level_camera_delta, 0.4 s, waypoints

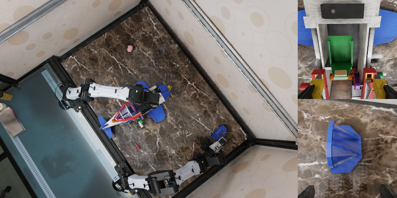R 386 1280 -68, 51 71 49, 70 -1 -72, 80. L -37 1183 160, 4 100 -2, 51 -4 -86, 82. Camera 1346, 0 99 15, 100 0 0

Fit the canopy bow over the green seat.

R500500500500500500501 L493502504503499503459
